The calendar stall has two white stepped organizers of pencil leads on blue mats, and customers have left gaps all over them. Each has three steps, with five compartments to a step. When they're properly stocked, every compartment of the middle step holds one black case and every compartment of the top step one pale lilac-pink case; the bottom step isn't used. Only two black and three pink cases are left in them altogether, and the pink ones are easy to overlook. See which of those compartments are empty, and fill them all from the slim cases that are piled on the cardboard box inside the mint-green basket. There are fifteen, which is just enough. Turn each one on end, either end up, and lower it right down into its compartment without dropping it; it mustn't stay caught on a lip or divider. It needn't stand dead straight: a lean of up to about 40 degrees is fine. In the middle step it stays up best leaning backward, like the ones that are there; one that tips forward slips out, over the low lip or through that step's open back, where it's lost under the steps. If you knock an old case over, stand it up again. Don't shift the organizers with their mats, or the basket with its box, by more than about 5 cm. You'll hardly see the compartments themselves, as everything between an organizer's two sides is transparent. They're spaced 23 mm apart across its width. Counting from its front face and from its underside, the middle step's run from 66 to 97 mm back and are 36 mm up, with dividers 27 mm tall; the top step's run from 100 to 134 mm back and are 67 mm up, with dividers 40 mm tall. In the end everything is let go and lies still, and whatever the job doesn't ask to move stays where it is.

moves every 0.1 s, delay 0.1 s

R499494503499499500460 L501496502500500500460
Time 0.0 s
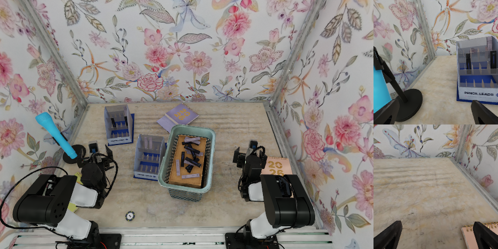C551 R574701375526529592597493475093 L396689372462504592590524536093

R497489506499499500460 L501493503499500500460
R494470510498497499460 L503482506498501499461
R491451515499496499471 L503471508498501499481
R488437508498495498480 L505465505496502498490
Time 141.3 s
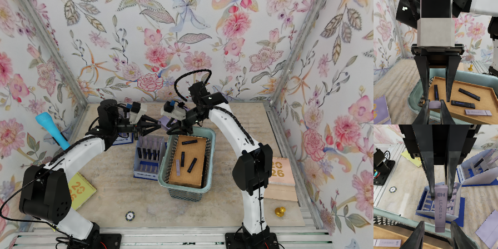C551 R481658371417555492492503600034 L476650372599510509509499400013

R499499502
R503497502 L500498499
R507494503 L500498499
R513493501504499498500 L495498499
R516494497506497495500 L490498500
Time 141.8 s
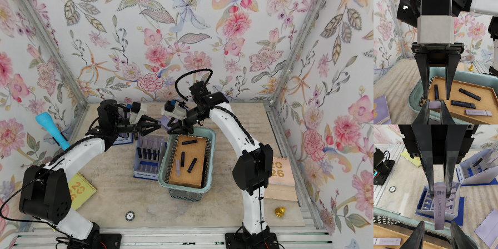C551 R483657372417555493493502600034 L476650372599510509509499400013

R514502489510493490494 L482498512497495501500
R511510483513490486494 L474498525494491503500
R510517479516488482500 L470500550489481506500
R510518476518486480500 L470501571485472509500
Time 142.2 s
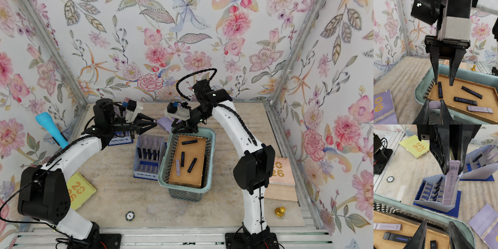C551 R487659371424565495487493599028 L470647377598512518518496402013

R511516472519483479500 L465514584479465512500
R515512471520482479500 L459528587474461513500
R519507472520481479500 L449535582472458513500
R522507473520480479500 L442538577472457513500
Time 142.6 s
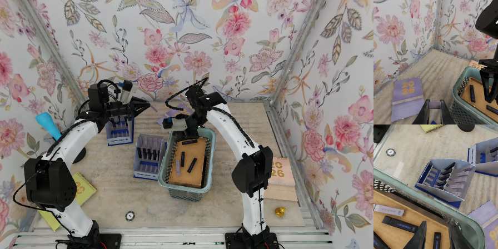C551 R489667364440580495468482593028 L460647403584526547552487416013

R524506474519478479500 L434539567473457514500
R525507474518477478500 L429540560473457514500
R527505475517476477500 L423543548474457515500
R528504475516476477500 L419544539474457515500
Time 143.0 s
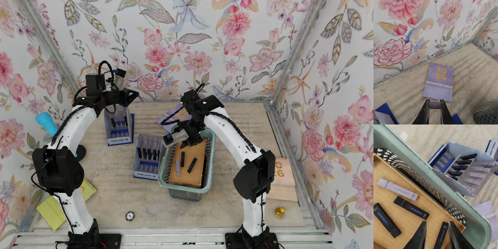C551 R494670359458591499445476580028 L441652423555547570583481448013

R531502476515475477500 L415545527475457516500
R533501476515474476500 L412544519476457516500
R532500479512475477500 L417546507478460516500
R531501480510475477500 L423547500479464515500
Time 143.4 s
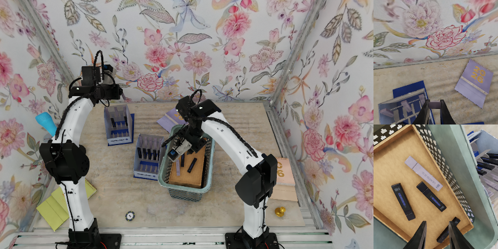C551 R501672353479598504423481561028 L418659432516564575599489488013

R526507484504480480500 L444551496482474512500
R523514486500485482500 L461553497486482508500
R517514488497491486500 L478548497490489505500
R512515490495494489500 L487541499493494503500
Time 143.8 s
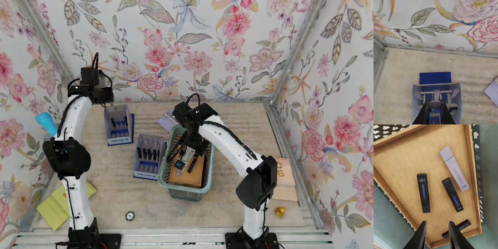C551 R506675351493600505413492548028 L405672430495575566599498510013

R508511491496496492500 L491522503498496502500
R506509491496497494500 L493507506501498501500
R505506491497497495500 L494502506
R505504491497497496500 L494502504
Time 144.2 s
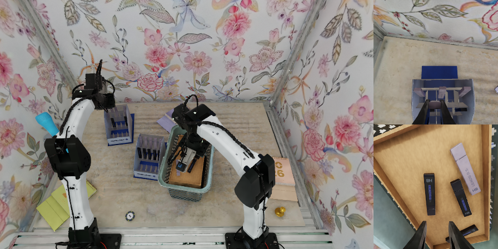C551 R507676351496600504412495547028 L404677430493577564599499512013

R505504491497497496500 L494503503
R505504490497497496500 L494503503
R504504491497498496500 L495504502
R503502494498499497500 L496504502
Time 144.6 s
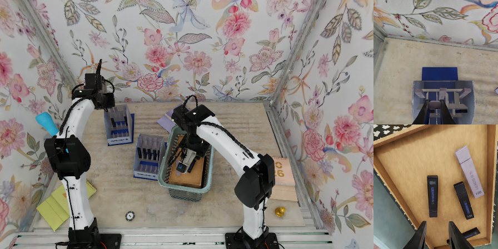C551 R508677350499600502411498546028 L404676430493576564599499512013

R502500497 L497504502
L499504502
L500504501
L500504501
